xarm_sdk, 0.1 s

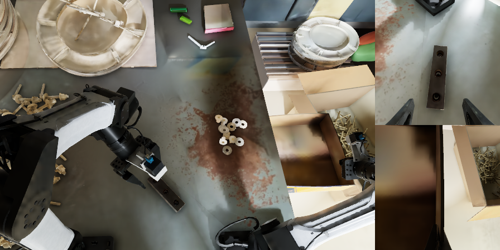R 248 -618 -86, 48 -5 -87, 5 -100 9, 3. L 174 43 74, -45 -53 -72, -75 66 -1, 64. Camera 12 9 717, 43 -9 -90, -4 -100 9
right.set_servo_cartesian([248.3, -617.6, -86.4, 174.4, -28.5, 5.5])
right.set_gripper_position(26)
left.set_servo_cartesian([174.3, 42.6, 74.2, -179.2, -44.1, -131.7])
left.set_gripper_position(572)

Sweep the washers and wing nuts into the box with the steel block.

right.set_servo_cartesian([251.6, -602.1, -76.6, 177.2, -29.3, 5.0])
right.set_gripper_position(0)
left.set_servo_cartesian([167.9, 39.8, 79.4, -181.3, -46.7, -130.1])
left.set_gripper_position(567)
